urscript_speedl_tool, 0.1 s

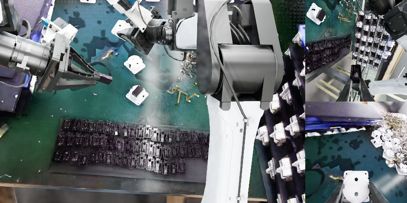R 10 599 552, -70 53 49, 45 -21 87, 41. L -50 496 324, 91 42 -1, 42 -90 12, 14. Camera 699, 12 86 49, 99 -13 0

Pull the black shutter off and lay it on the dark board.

speedl(in_tool([-0.017, 0.088, 0.114, 0.12, -0.34, 0.41]), a=5) # right
rq_move(175) # right
speedl(in_tool([-0.016, -0.058, 0.014, 0.07, -0.05, 0.55]), a=5) # left
rq_move(255) # left
